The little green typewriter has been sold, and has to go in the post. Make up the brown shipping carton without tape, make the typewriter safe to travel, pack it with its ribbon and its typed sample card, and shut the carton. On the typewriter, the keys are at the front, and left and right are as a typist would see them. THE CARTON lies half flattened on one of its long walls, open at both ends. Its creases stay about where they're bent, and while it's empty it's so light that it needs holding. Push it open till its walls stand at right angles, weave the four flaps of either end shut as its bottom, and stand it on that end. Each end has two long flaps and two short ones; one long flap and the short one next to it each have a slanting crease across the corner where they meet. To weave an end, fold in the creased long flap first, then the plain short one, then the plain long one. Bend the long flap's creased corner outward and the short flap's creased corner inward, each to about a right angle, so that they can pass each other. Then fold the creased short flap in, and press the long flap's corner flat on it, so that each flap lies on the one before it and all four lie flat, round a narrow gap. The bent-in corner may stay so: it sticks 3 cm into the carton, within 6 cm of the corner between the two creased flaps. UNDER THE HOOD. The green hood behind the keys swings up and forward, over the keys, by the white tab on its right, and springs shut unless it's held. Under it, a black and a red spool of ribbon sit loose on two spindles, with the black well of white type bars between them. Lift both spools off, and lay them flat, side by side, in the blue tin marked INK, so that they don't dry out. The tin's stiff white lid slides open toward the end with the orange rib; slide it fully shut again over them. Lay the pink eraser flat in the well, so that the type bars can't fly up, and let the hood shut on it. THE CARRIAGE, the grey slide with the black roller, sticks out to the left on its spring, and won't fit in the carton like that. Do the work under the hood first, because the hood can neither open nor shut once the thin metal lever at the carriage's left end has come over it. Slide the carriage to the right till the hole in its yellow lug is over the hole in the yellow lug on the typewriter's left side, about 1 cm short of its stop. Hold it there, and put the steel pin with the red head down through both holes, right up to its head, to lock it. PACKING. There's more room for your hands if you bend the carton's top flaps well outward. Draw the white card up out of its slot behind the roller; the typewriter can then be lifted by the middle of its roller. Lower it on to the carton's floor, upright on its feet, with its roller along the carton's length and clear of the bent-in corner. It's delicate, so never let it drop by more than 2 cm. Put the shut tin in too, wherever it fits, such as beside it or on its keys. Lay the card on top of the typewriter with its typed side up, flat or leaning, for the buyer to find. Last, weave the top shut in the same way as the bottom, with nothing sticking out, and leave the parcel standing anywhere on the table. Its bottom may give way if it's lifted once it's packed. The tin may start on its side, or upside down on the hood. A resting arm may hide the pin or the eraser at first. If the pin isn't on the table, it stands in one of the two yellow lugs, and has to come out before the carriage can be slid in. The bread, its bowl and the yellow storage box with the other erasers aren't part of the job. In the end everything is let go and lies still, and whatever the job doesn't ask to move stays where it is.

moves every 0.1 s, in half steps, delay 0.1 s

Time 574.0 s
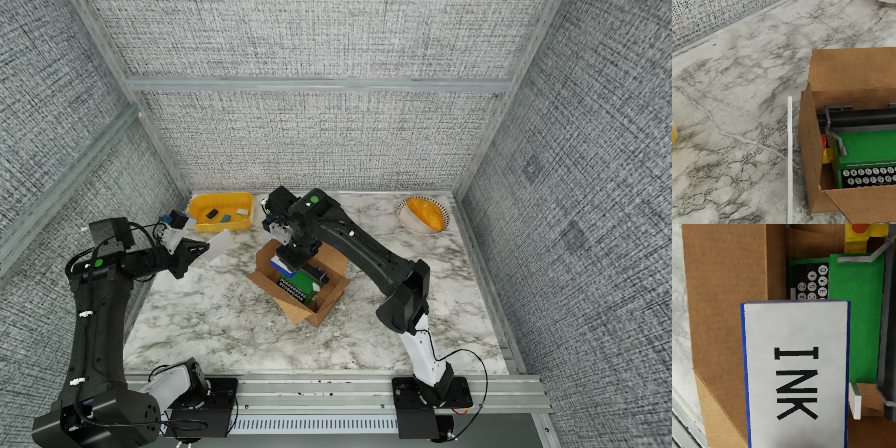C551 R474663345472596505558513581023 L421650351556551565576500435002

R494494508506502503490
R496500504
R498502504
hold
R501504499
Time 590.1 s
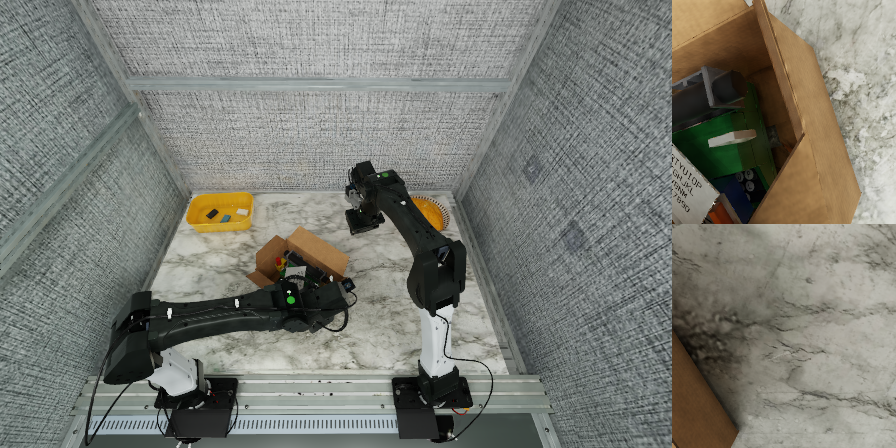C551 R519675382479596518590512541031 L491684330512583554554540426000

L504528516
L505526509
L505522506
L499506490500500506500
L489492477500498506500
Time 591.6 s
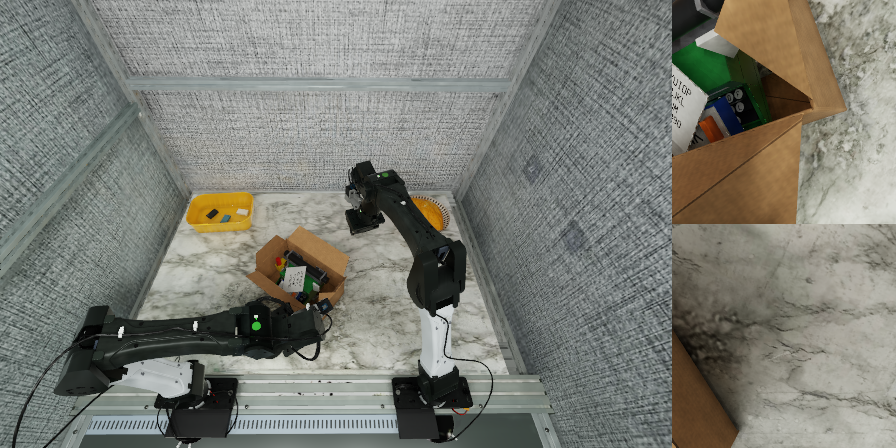C551 R519675382479596518590512541031 L477683315513584553552540424000

L511532526
L508538529
L508538526
L509540521
L509542521
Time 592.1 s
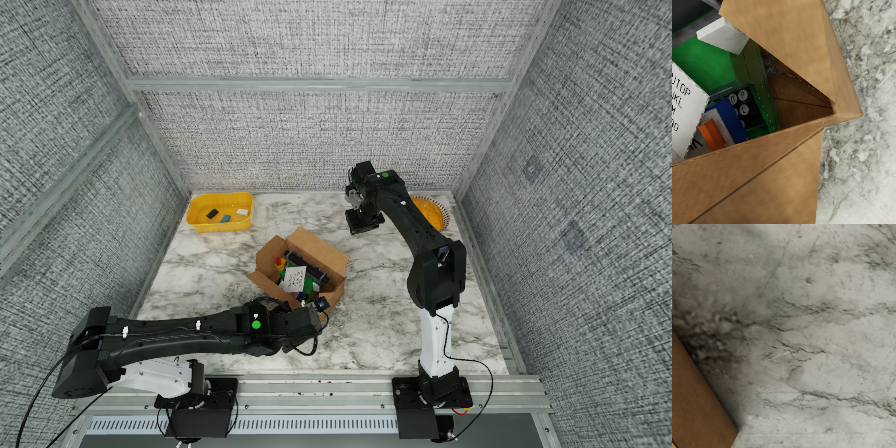C551 R519675382479596518590512541031 L476689320513583554554540426000

L507542519500502503500
L502540520
L501532516498500504500
L498528513497500506500
L500522508497500506500
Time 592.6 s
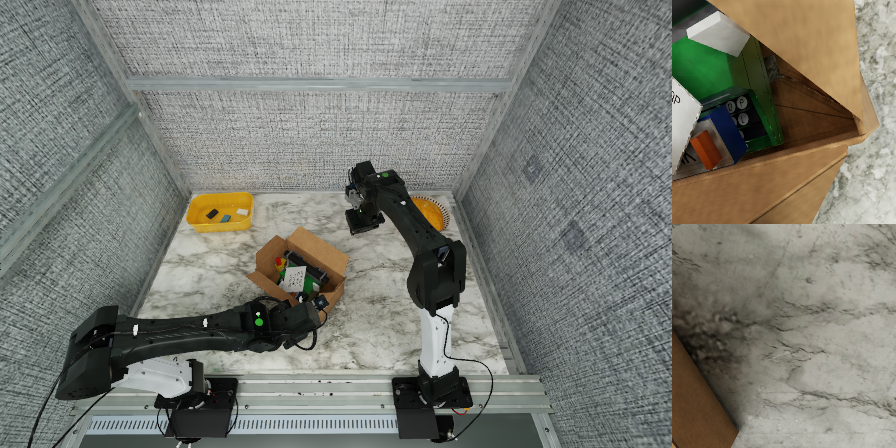C551 R519675382479596518590512541031 L476694323514583554554540426000

L500520506498500507500
L495500494
L490480487501498504500
L468476484500500506500
L451472486498502507500
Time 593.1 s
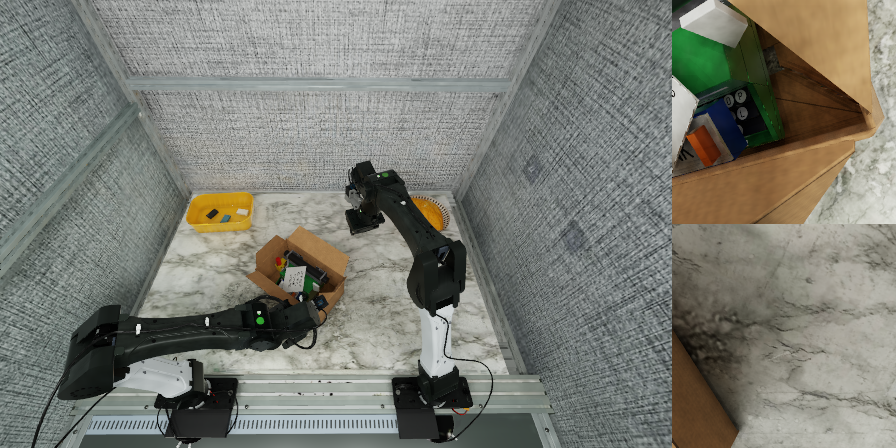C551 R519675382479596518590512541031 L474694322511584553552540425000

L434468494500504506500
L415476498498508510500
L429492498495508513500
L433496505495510510500
L442500511497512506500
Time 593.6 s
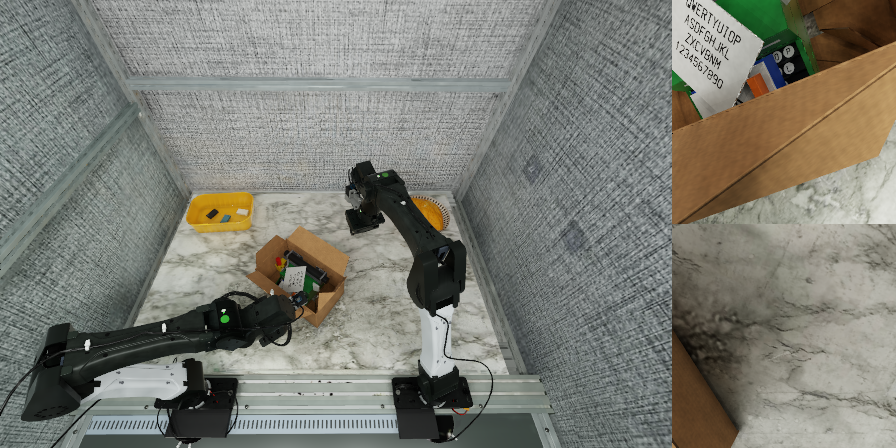C551 R519675382479596518590512541031 L462687323514583554552540425000

L444502511497510506500
L456500509500508503500
L470504509497506503500
L471512508497502503500
L479508509499500501500
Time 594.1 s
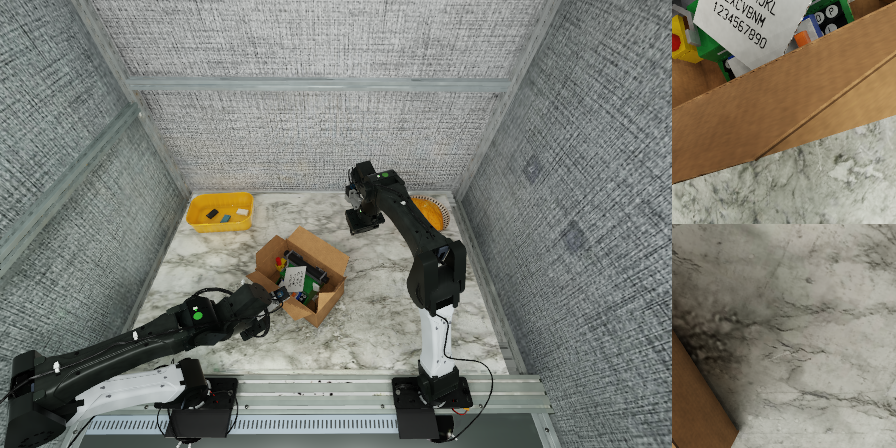C551 R519675382479596518590512541031 L451687326513583554552541425000

L486506505
L490502507500500500500
L491502508
L493502507499498499500
L491502508
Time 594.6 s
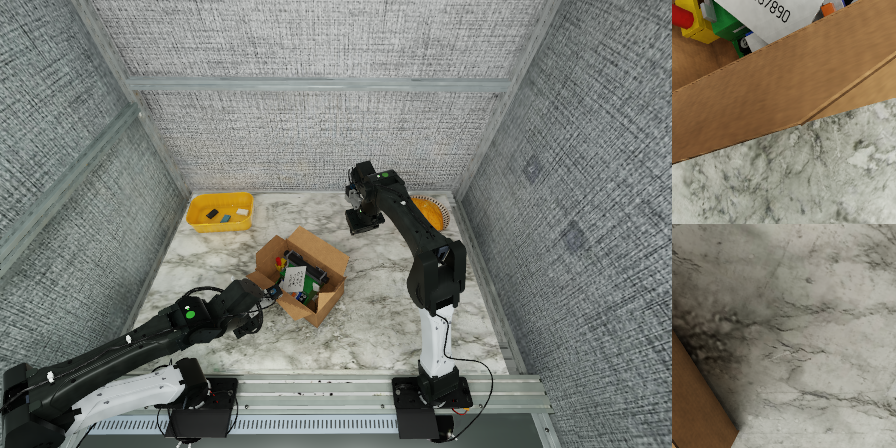C551 R519675382479596518590512541031 L447687327512583555553541426000

L497502506
L501502504
L507502502
L507500502
L507500502
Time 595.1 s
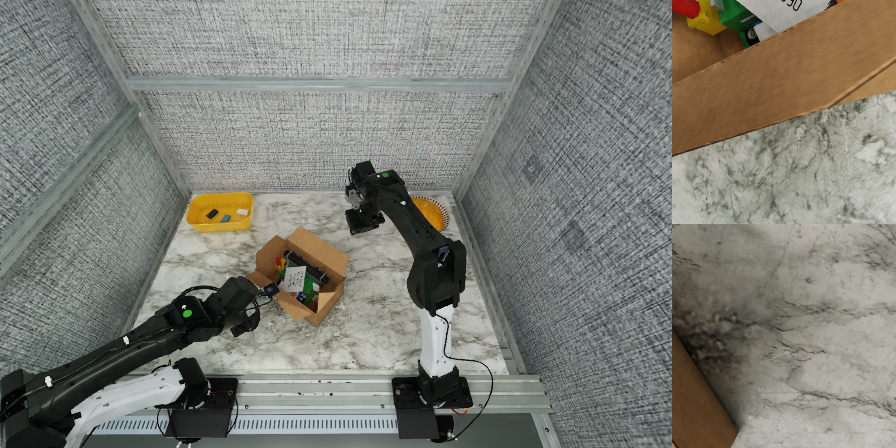C551 R519675382479596518590512541031 L445688328511583554554541426000

L507500502
L507500502
L504500502
L504500502
hold
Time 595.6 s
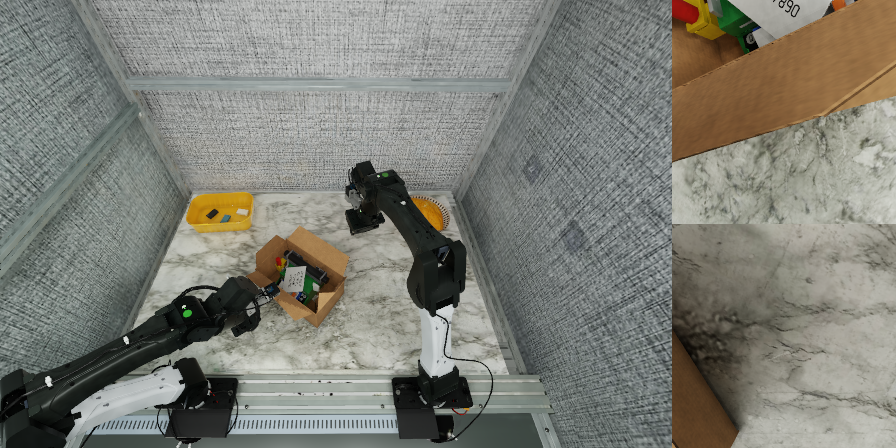C551 R519675382479596518590512541031 L446688328513583554554540426000

hold
hold
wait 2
R485502495493502513500 L510504510501500499500
R466506491484504526500 L519508520503502497500
R455514496476506539500 L529514533
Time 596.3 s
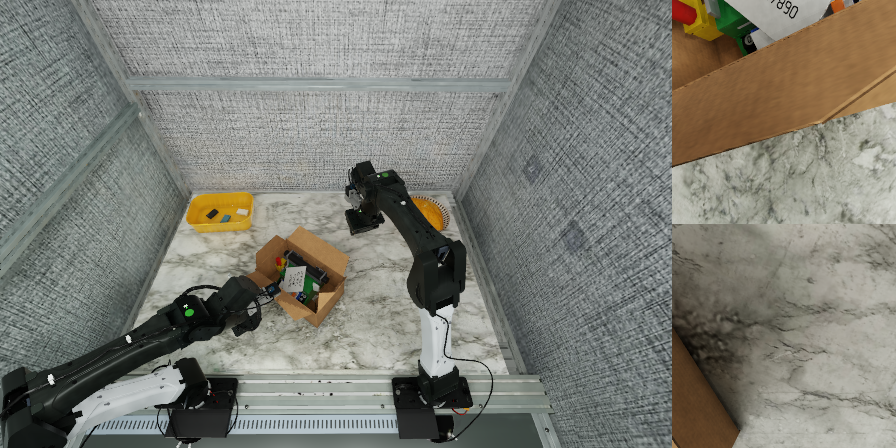C551 R518676382476596516590515540031 L447688329513583554554540426000

R450518503472508546500 L534518542504502496500
R447514514473508550484 L527508540500500500500
R443504521476508553484 L519498535497500503500
R440498521479508556482 L522470537
R439496517477508557490 L531446548
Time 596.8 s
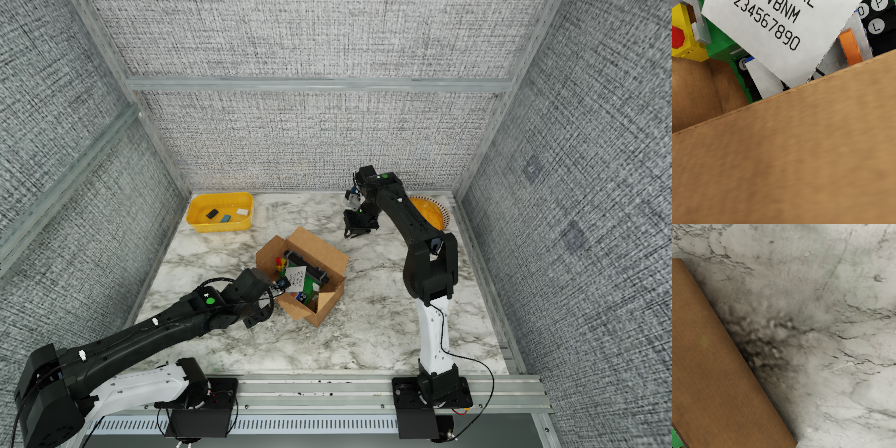C551 R511683384454589501585544529010 L452691336510585552553539425000

R442498514474508554490 L541442555506502495500
R444502511472508554500 L545452559507502493500
R456496509479504542500 L531470542504502496500
R464504506479504536500 L538480549506500495500
R472512505481506532500 L545484559509500492500
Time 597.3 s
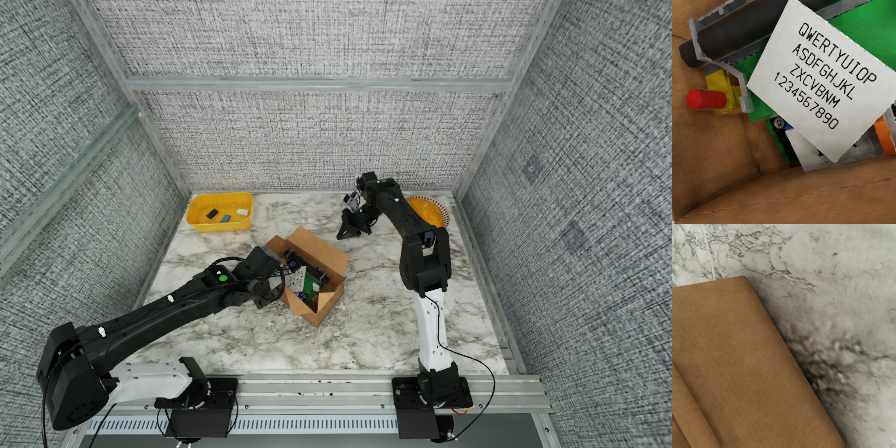C551 R504688386434575491573566516000 L458685344512584553553540425000

R477502508485504525500 L548506562509500492500
R483494505491502520500 L544526558507500493500
R489486502494500514500 L533530543507500496500
R489478502500500511500 L524532535504500496500
R490478504501500510500 L508504517501500499500
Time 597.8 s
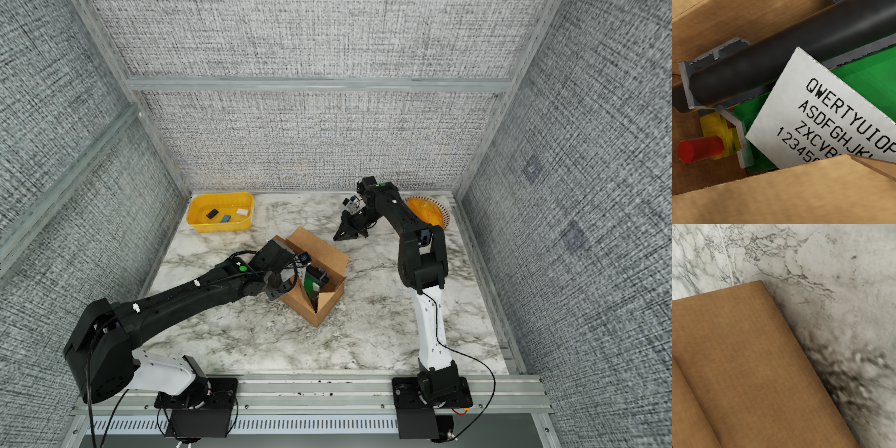C551 R502690387428569489568573511000 L464691352512584553553540425000

R491480503500500508500 L492484500497500503500
R491480503500500508500 L479454498496504504500
R493480501500500508500 L473428503494506505500
R494482503500500508500 L465412519496508504500
R497488500 L460414527494510503500
